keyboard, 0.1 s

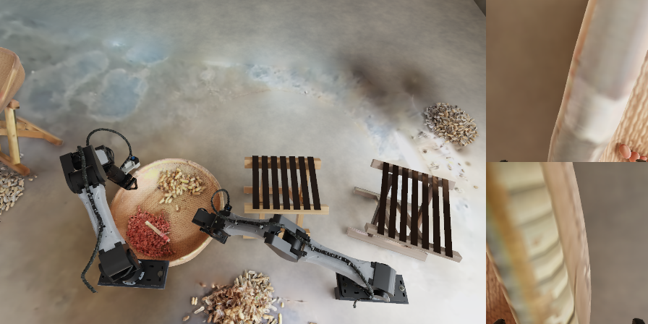R -116 1114 308, -20 97 16, 87 25 -42, 74. L -526 1113 530, 16 99 4, 87 -12 -48, 74. Camera 1202, 1 86 51, 100 -1 0

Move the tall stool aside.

R> a1 r16
